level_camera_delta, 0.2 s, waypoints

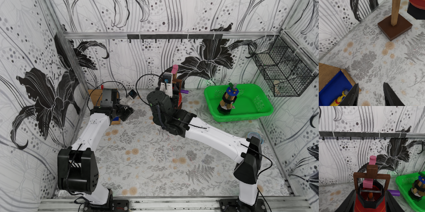R 39 527 533, 19 8 98, 98 0 -19, 45. L -156 716 564, 37 69 62, 70 23 -67, 36. Camera 919, 0 78 63, 100 0 0

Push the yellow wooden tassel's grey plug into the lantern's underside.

R502506502500503499501 L453502520500522519499
